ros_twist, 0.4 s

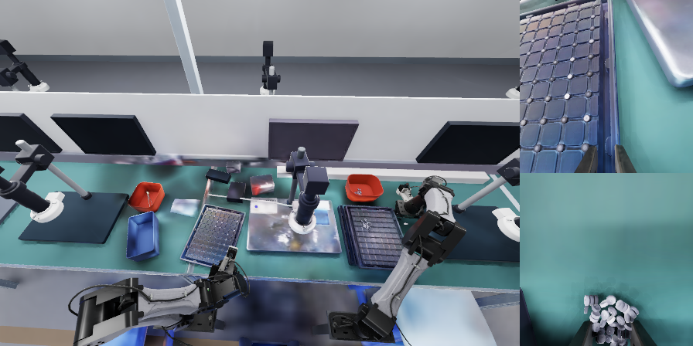R 426 -578 15, 14 3 -99, -5 -100 -3, 30. L 190 174 22, 80 -3 -59, -20 -95 -22, 15. Camera -44 27 890, 62 4 -78, 5 -100 -1

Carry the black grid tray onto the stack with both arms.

right_twist: {linear: {x: -0.001, y: 0.002, z: -0.007}, angular: {x: 0.01, y: 0.02, z: 0.00}}
right_gripper: {position: 0.000}
left_twist: {linear: {x: 0.000, y: 0.000, z: 0.000}, angular: {x: 0.00, y: 0.00, z: 0.00}}
left_gripper: {position: 0.000}
